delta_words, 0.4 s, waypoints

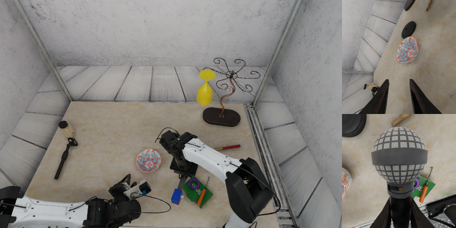R 59 790 365, 12 99 9, 93 -9 -35, 31. L -168 775 322, 16 39 91, 48 77 -41, 39. Camera 895, 0 75 66, 100 1 0

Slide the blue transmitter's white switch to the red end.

R right 26 down 2 away 49 tipnear 2 cw 22 tipright 4 close 15 L right 99 up 11 near 12 tipaway 11 cw 11 tipleft 15 close 1
